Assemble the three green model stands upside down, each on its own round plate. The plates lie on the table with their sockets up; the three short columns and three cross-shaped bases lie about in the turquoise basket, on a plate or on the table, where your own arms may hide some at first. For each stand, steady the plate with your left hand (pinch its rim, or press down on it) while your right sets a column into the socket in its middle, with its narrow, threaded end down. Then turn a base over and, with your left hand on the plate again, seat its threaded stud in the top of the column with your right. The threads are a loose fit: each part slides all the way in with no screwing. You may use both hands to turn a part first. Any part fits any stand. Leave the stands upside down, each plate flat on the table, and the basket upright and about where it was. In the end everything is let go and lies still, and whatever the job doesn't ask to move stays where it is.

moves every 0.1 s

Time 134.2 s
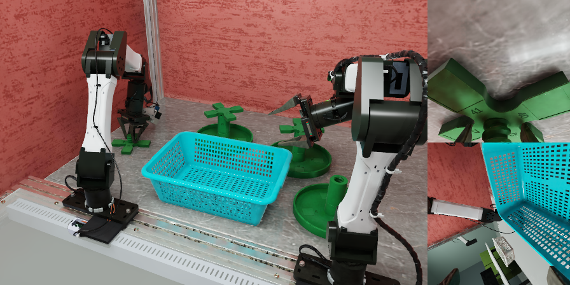C529 R538601446413542526533588467076 L428652524483597483575501434033

L500504499499500500460
L500502499499500500479
L500501499499500500479
L500498499499500500479
L500495499
L500488499
L500481499
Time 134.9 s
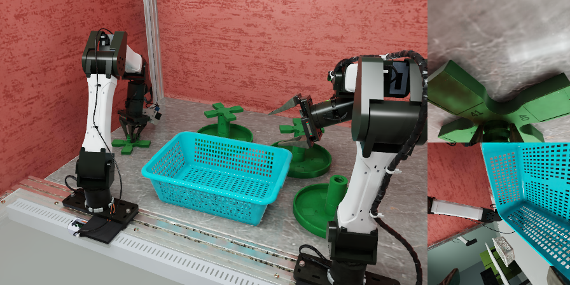C529 R538601446413542526533588467076 L428652524483597482575501434023

L500470500
L500461501
L513451500508503498490
L526443497515506496490
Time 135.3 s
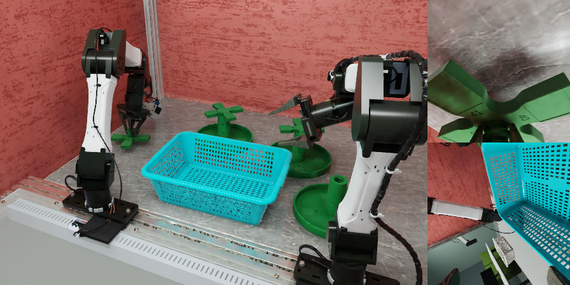C529 R538601446413542526533588467076 L429645524483597483574501433023

L542433492525511493490
L555429489532514490490
L560433487536515486490
L559438488537514483490
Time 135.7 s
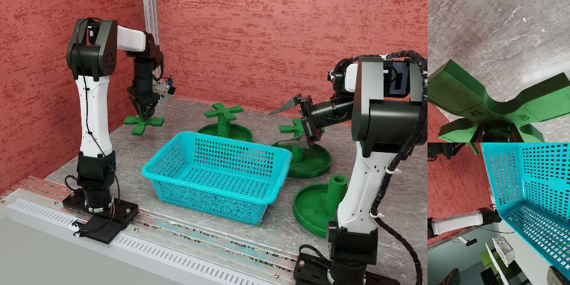C529 R538601446413542526533588467076 L445626518492599512562515423023

L558443487537514479490
L559444486538514476490
L560442483538514472490
L563439480538515469490
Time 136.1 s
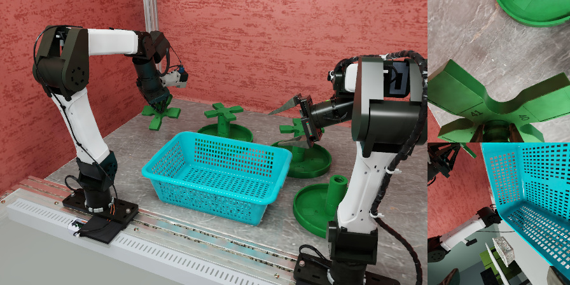C529 R538601446413542526533588467076 L461614507515590541552528420023

L564436478536516464490
L565434477534516461490
L565433475530516458490
R500499500 L566431473527517455490
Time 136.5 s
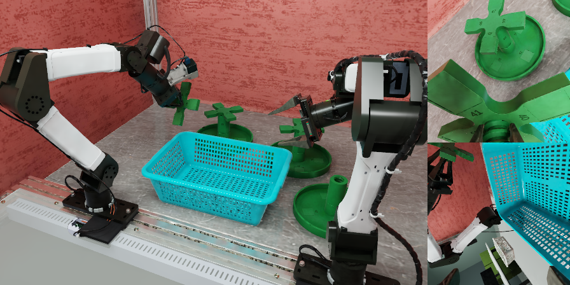C529 R538601446413542526533588467076 L478604496549567556546535418023

R500488501 L565431472523517454490
R500477502 L563431470520517454490
R500462502 L561435468516516455490
R500454500 L559440465513515456490
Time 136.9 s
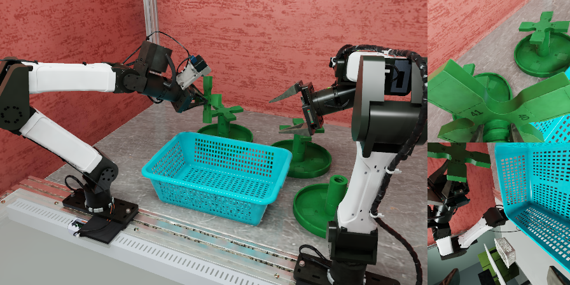C529 R538591448414542528534590471076 L496598485576541550540531414023

R499453498496500501500 L553451465510512461490
R499457496493500501500 L548460467508510464490
R498479496491500502500 L540471472506505469490
R497498496490500502500 L534477476505502472490
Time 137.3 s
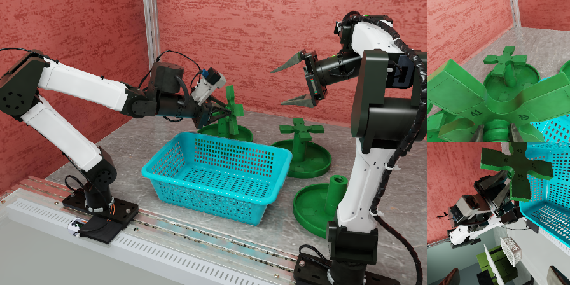C529 R538575448414541529534590474076 L512602472589525538532526409023

R498523497491500502500 L527478479505499475490
R500537499492500501500 L523478482504498476490
R501545499494500501500 L518477486504496477490
R503542500 L515478488503496478490
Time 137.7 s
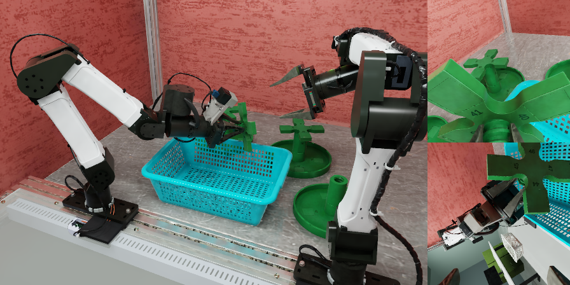C529 R538585447413542525532588465076 L520610464591520536530526408023

R504536500 L512477490502496480490
R504532499503499499500 L510476491502496481490
R504528499503500499500 L509475493501496482490
R504526499503500499500 L508477494501497483490
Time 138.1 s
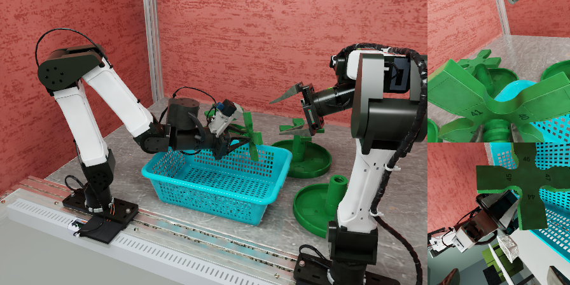C529 R538595446413542524533588465076 L523615461592516537532526409023

R502523499503500499500 L506477496501497484490
R501520500 L505476496500497484490
R499515501 L504475495500498485490
R498511501 L504475495500498485490
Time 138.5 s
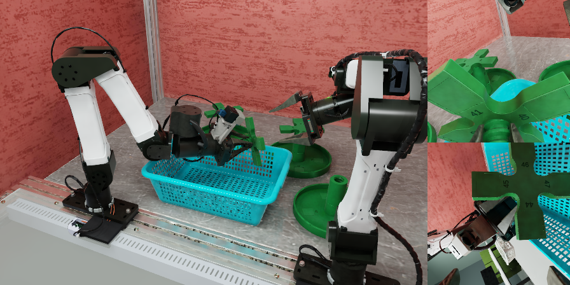C529 R538599446413542525533588467076 L524617459592514538533526409023

R498507501 L503474497500498486490
R499506500 L502473499500498487490
R498507499 L501472500499498487490
R498507498 L501472500499498488490
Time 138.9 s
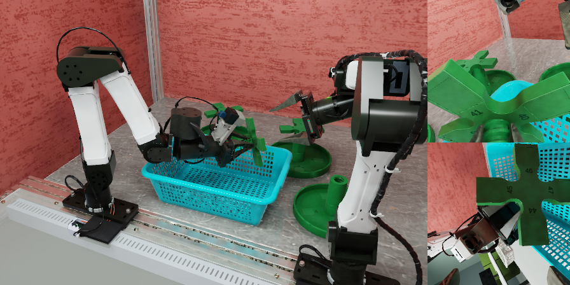C529 R538599447413542527533589469076 L525618459592512538534526410023

R498507497 L501473500499499488490
R499506498 L501474499499499489490
R500504499 L501475499500499489490
R500502500 L500479499500499491490
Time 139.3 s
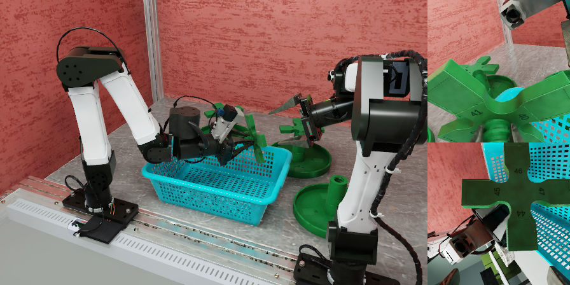C529 R538601446413542526533589467076 L525614458592507539536524410023

L500483500500500493490
L500489501500500496490
L500494500
hold
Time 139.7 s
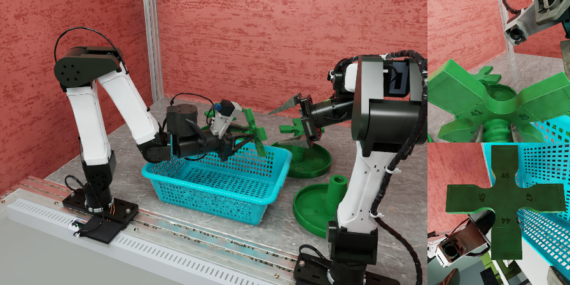C529 R538601446413542526533589467076 L525611458592502539538522410023

hold
hold
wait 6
R491506503
R483511506500500501500
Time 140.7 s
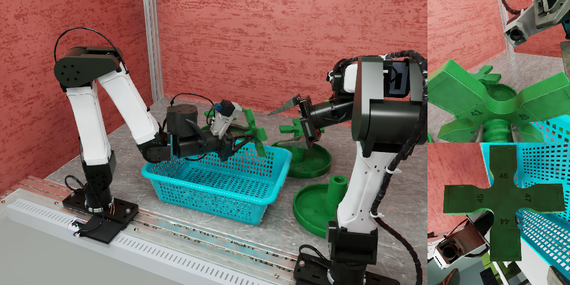C529 R536602446413542525534588467076 L525611458592503539538522410023

R477514509
R478512515501501501500
R483507517503502501500
R487503517503503501500
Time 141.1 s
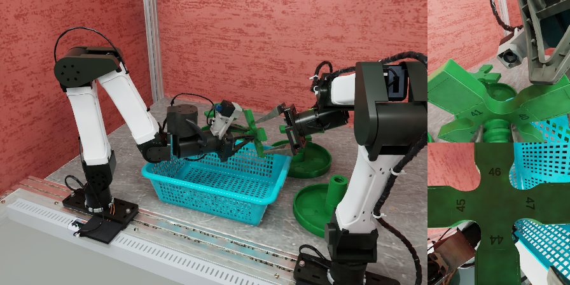C529 R529607447412542522533588466076 L525611458592503539538522410023

R493501514503503501500
R496499512502503500500
R499498509
R499499507
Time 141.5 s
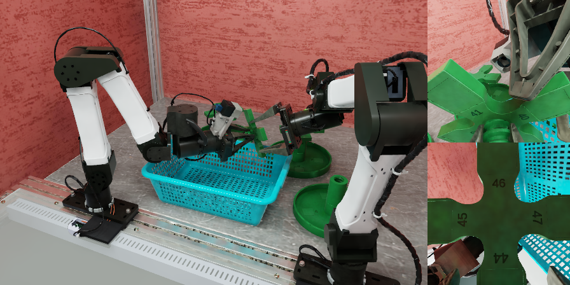C529 R527608449412542524533588466076 L525611458592503539538522410023

R500499505
R500499504
R501499504
R501499503
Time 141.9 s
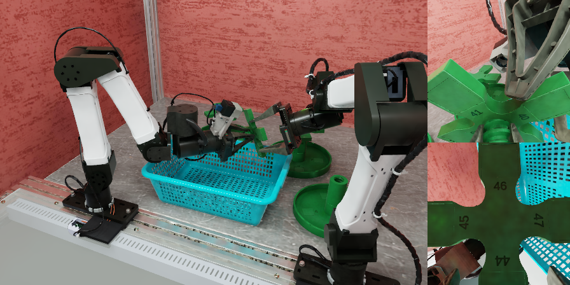C529 R527608449413542525532588466076 L525611458592503539538522410023

R500499503
R500500502
hold
hold
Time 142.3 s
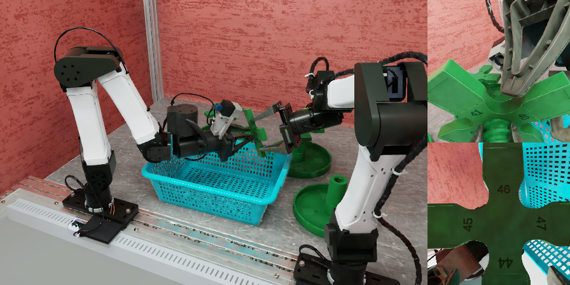C529 R527607450413542526532589467076 L525611458592503539538522410023

hold
hold
R500501500499499501460
R500501500499499501460
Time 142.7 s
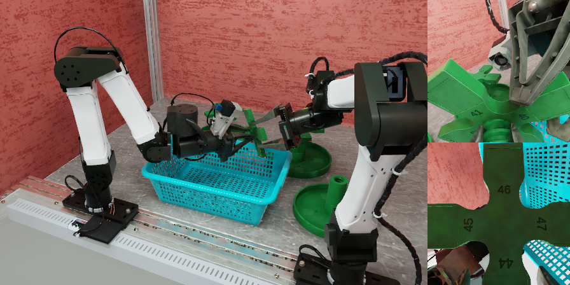C529 R527607450413542526532589467048 L525611458592503539538522410023

R500502500499499501460
R501503500499499501463
R501501499500499501468
R500501499500499501468
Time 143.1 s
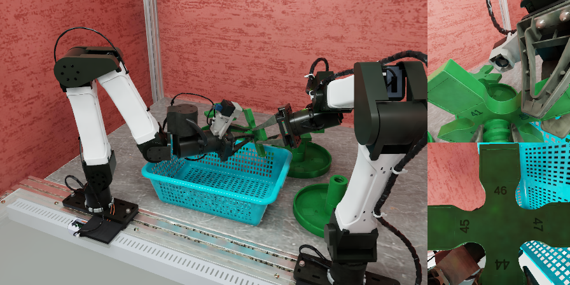C529 R527608450413542526532588466032 L525611459592503540538522410023

R500501499500499501468
hold
L500500500500500500539
L499500499500500500539
L499500499500500500531
R499498499
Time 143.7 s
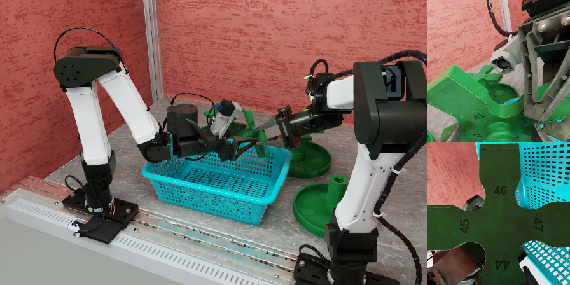C529 R527609450413542525533588467032 L525611459592503540539522410060

R499498499 L498500499
R499498499 L497500498
R499498499 L490501496
L484502494
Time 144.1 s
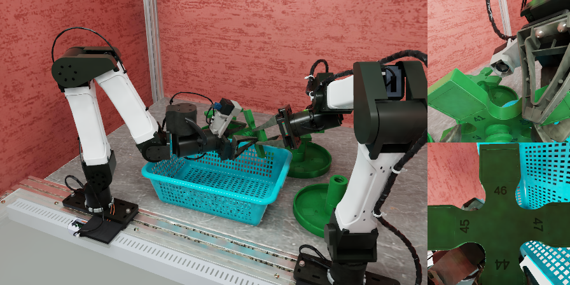C529 R527608450412541525532589467032 L524609458592501539538522410060

L474505491
L467508489
R507498501 L472512485500499507500
R513496502 L480515483500499512500
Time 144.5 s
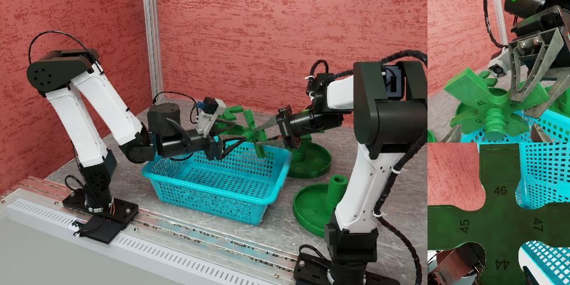C529 R527608449412541524532589466032 L516605452593498536536520409060

R525490503501501498490 L509521480501500522500
R533484504503500497490 L533528478503501532500
R543476499510500492490 L551530476504502537500
R549473491515499487490 L553535475506503540500
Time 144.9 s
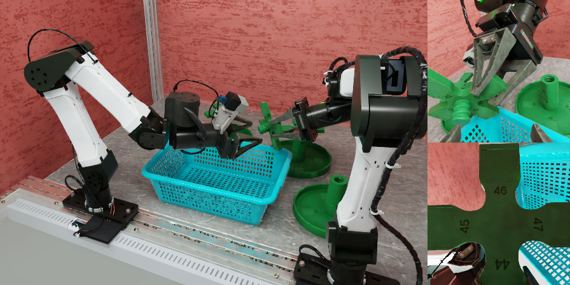C529 R540603452415543531534589471032 L529602442594513531527527407060

R550476479518497481490 L547546476507503541460
R549480472521496476490 L543551477508503542460
R545488464521493471490 L538553477509503541466
R543492460521491467490 L535552477510504539487
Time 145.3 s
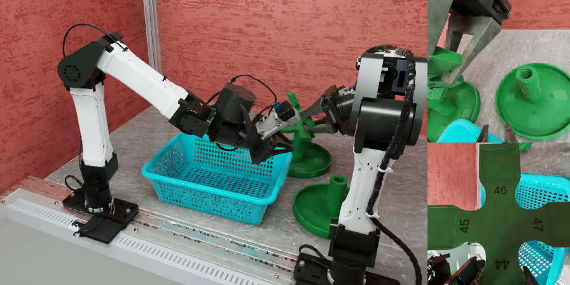C529 R557597447425551542552585490032 L548607433588540527511537408011

R540498460519486464490 L530557477511504538494
R538504461516483463490 L526561478511505538500
R536512463512478462490 L519568479511505538500
R536517465508474462490 L513572481511505537500
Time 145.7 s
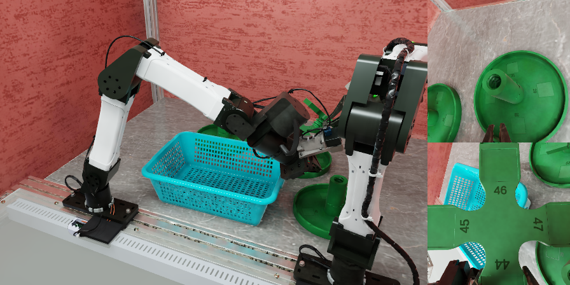C529 R570598439440566545577562512032 L563618424575561526494545411007

R535522467505470464490 L503576484510505533500
R536526469502467466490 L497579487509505530500
R533532471498465471490 L491577494507503524500
R530533472495463474490 L491571498506502519500
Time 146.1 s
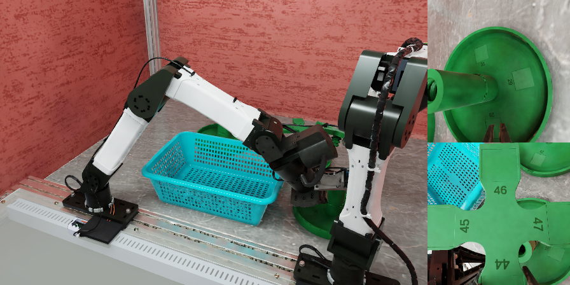C529 R580606433452581534585535539032 L566637418561575526479547414007

R521532474494465480490 L492560502505501513500
R513531474493468485490 L495551503504501509500
R507528478494476490490 L497542503503500506500
R502528481494483494490 L497537504502500505500
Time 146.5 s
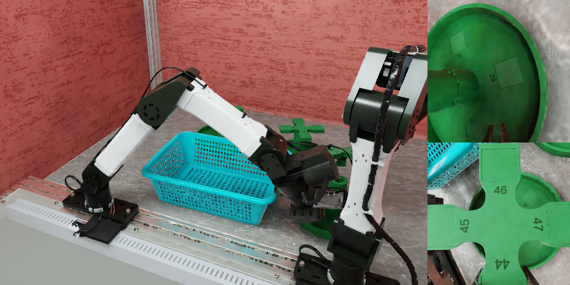C529 R584615428457588520576524561032 L566646418557577527476547415007

R501518487495490496490 L490541505502500508500
R501510490495494498490 L482546506503500512500
R501504493496497499490 L475553507504500515500
R499503492495498500490 L469559508504501518500
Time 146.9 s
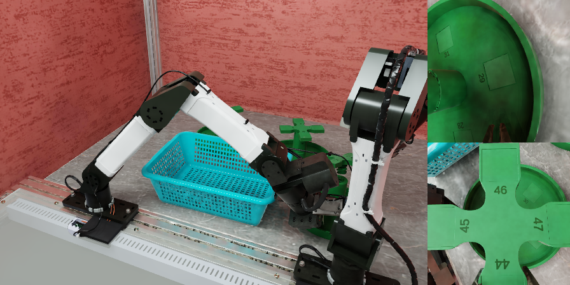C529 R585618427458589518573521565032 L566651418556578527475547415006

R498502492495499500490 L472552508504500516500
R498502491494499500490 L472549508504500516500
R498502492495499501490 L472549507504500516500
R497501493495499501490 L472548508504500516500
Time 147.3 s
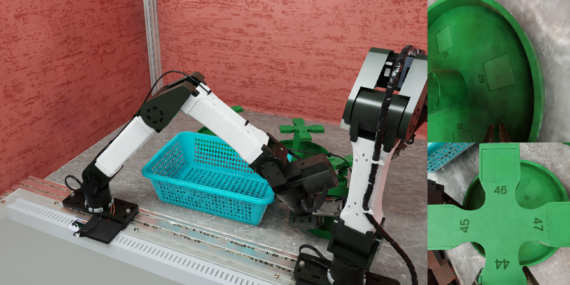C529 R585619426459590515573522565032 L566651418556578527475547415006

R497500494497499501490 L472548508504500516500
R497499496 L472548508504500516500
R498499498 L472547507503500517500
L471547507503500517500
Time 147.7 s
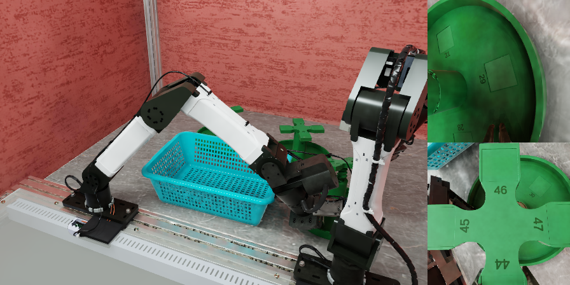C529 R585619425458590513572525565032 L566651418557578527476548416006

L471547506503501517500
L471547506503501517500
L471547506503501517500
R498504501501500501490 L471547506503501517500
R496508501 L471547506503501517500
R497512501 L471547505503500517500
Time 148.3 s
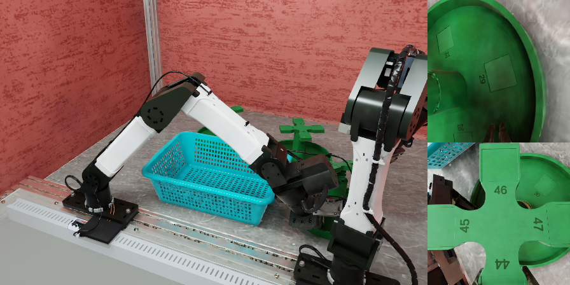C529 R584621424456589511571527565032 L566651418557578527475548416006

R500512504 L471547506503500517500
R503510505503501499490 L471547506503500517500
R505511505503501498490 L471547506503500517500
R507511505502500497490 L471547506503500517500
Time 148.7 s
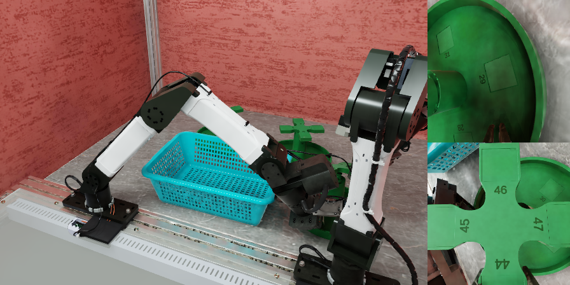C529 R582622424453588512571528565032 L566651418557578527475548416006

R509511504501500496490 L471547506503500517500
R510511504500500495490 L471547506503500517500
R510512505500500495490 L471547506503500517500
R510513506500500495490 L471547506503500517500
R510514508500500495490 L471547506503500517500
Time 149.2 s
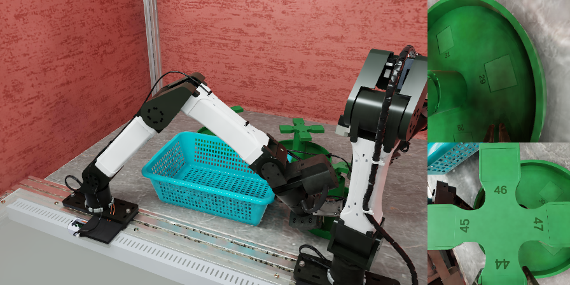C529 R581622424453587513571528565032 L566651418557578527475548416006

R511515509501500495490 L471547507503500517500
R511517509503500495490 L471547507503500517500
R512518507507501495490 L471547506503500517500
R512519504511501494490 L471547506503500517500
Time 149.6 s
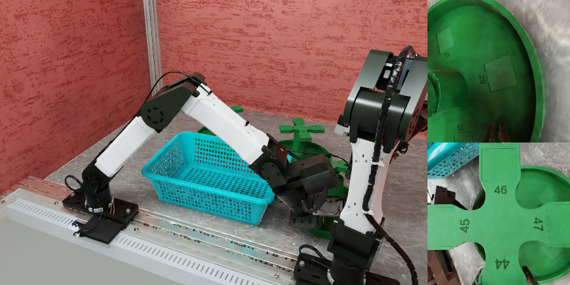C529 R581622425452586518571526566032 L566651418557578527475548416006

R512522502514501493490 L471547506503500517500
R513524501515500493490 L471547506503500517500
R514526500514499492490 L471547506503500517500
R514528499513498492490 L471547506503500517500
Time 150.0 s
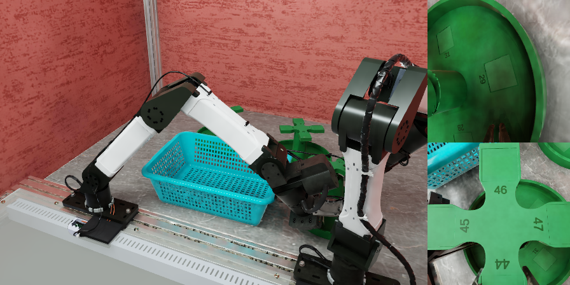C529 R580624425452580536573513567032 L566651418557578527475548416006

R515530498511498491490 L471547506503500517500
R515531496508498490490 L471547507503500517500
R516531493501498489490 L471547507503500517500
R516531490495498489490 L471547506503500517500
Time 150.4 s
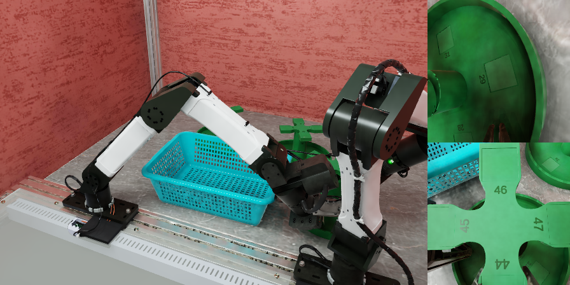C529 R579625427451573548573503568032 L566651418557578527475548416006

R517533487490498489490 L471547506503500517500
R516535484487499489490 L471547506503500517500
R516534484486499489490 L471547506503500517500
R516534484486499489490 L471547506503500517500
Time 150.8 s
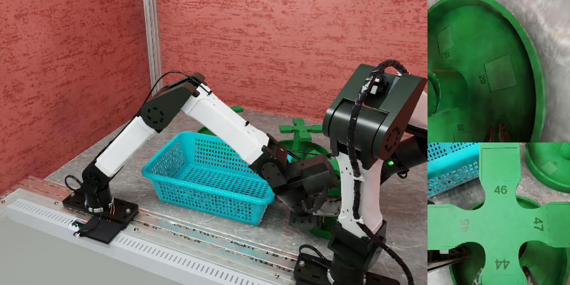C529 R579625427451572549572502569032 L566651418557577527475548416006

R517534484486499489490 L471547506503500517500
R517533484486499488490 L471547507503500517500
R517533484486499488490 L471547506503500517500
R517533483486499488490 L471547506503500517500
R517533483486499489490 L471547506503500517500
R517533484486499488490 L471547506503500517500
R512521488489500491490 L471547506503500517500
R508509492493500494490 L471547507503500517500
R505499495496500497490 L471547507503500517500
R502488500500500500490 L471547506503500517500
R504486499494500499490 L471547506503500517500
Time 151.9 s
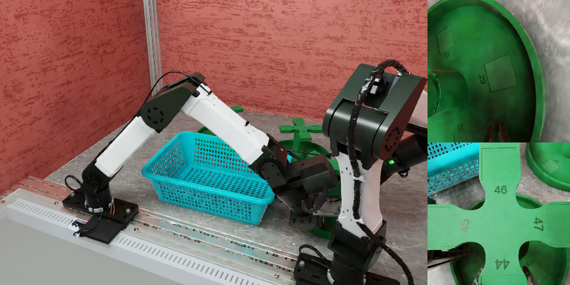C529 R579624426451573548572502570032 L566651418557577527475548416006

R507485500488500498490 L471547506503500517500
R510486500483500496490 L471547506503500517500
R510490498480502497490 L471547506503500517500
R510492495478503497490 L471547506503500517500
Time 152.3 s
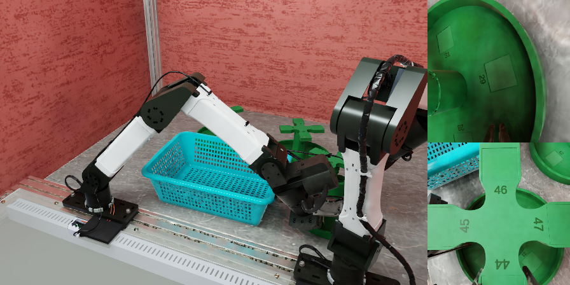C529 R581620427453581536570509571032 L566651418557577527475548416006

R510492494477503497490 L471547506503500517500
R511491494477503497490 L471547506503500517500
R510491493477503496490 L471547507503500517500
R508499493483504497490 L471547507503500517500
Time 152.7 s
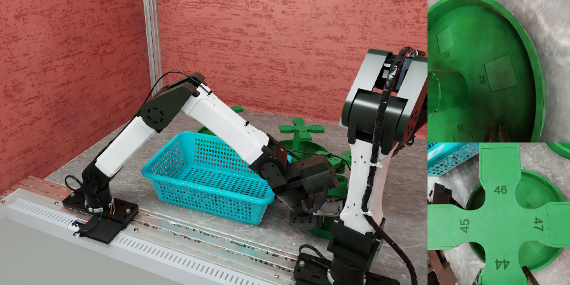C529 R584617426457588519570520569032 L566651418557577527475548416006

R504506494489504499490 L471547506503500517500
R503507495493504500490 L471547506503500517500
R502506498496503500490 L471547506503500517500
R502504499497502500490 L471547506503500517500
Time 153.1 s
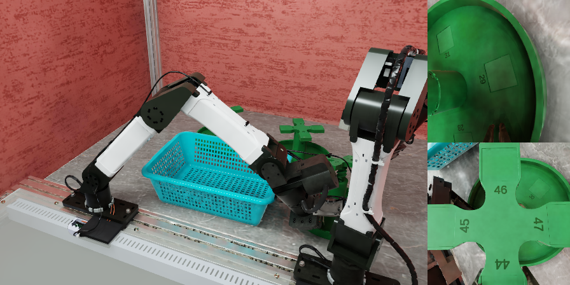C529 R585618425458590514571523566032 L566651418557577527475548416006

R502503500498502500490 L471547506503500517500
R502503501 L471547506503500517500
R501503501 L471547507503500517500
R501503501 L471547507503500517500
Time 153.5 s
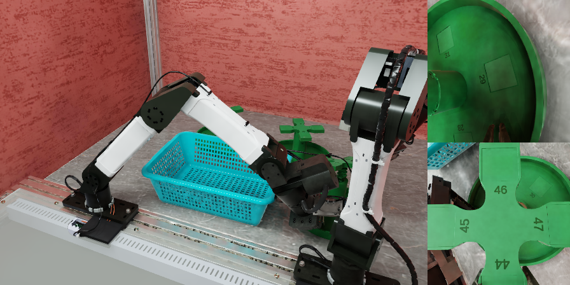C529 R585619425458590513572524565032 L566651418557577527475548416006

R501502501 L471547506503500517500
R502501501 L471547506503500517500
R502501501 L471547506503500517500
R502500501 L471547506503500517500
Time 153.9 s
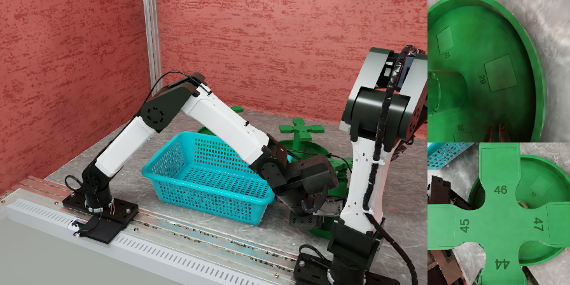C529 R585619425458590513572525565032 L566651418557577527475548416006

R501500501 L471547506503500517500
L471547506503500517500
L471547507503500517500
L471547506503500517500
L471547506503500517500
R499504500500500501490 L471547506503500517500
R497508500500500502490 L471547507503500517500
R497511500 L471547506503500517500
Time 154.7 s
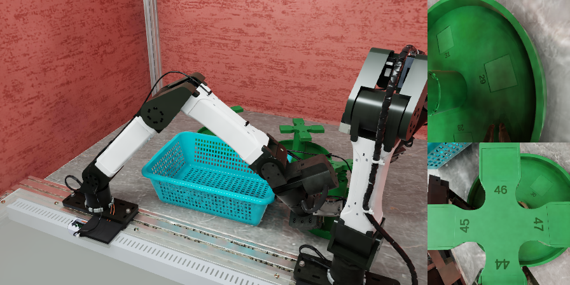C529 R584621425458590512572525564032 L566651418557577527475548416006

R498511501 L471547506503500517500
R500509503 L471547506503500517500
R501509503 L471547507503500517500
R502508502 L471547506503500517500
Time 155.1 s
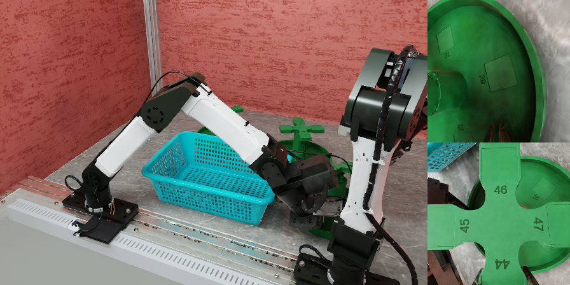C529 R583622425455588514572526564032 L566651418557577528475548416006

R503507501 L471547506503500517500
R503507499 L471547506503500517500
R503507499 L471547507503500517500
R503507499 L471547506503500517500
R503506499 L471547506503500517500
R503506498 L471547506503500517500
R504506498 L471547507503500517500
R501509500 L471547506503500517500
R497511502499499497490 L471547506503500517500
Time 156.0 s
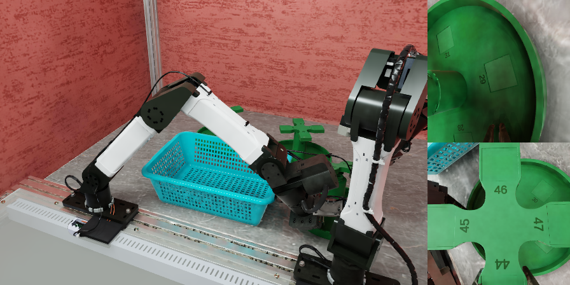C529 R583622426455588515572526564032 L566651418557577528475548416006

R498512503499499497490 L471547506503500517500
R499512503499499497490 L471547507503500517500
R507513501 L471547506503500517500
R515510500 L471547506503500517500
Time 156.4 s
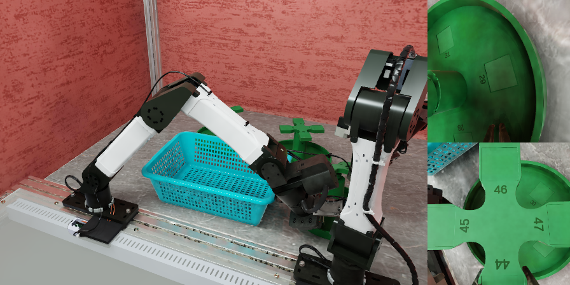C529 R583624427456588516572524565032 L566651418557577528475548416006

R514506498 L471547506503500517500
R511505497 L471547506503500517500
R503504498498498497490 L471547506503500517500
R498505498498498497490 L471547506503500517500
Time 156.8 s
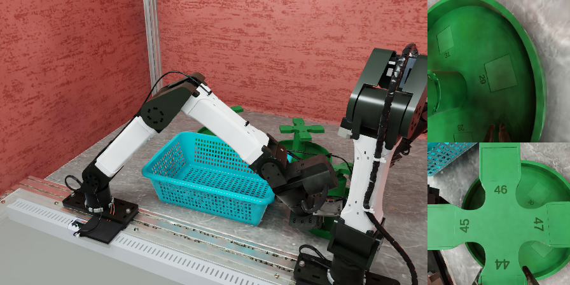C529 R584625427454588516572526565032 L566651418557577528475548416006

R500506499498498497490 L471547507503500517500
R502507499498499497490 L471547507503500517500
R503508500499499497490 L471547506503500517500
R503509501501499497490 L471547506503500517500
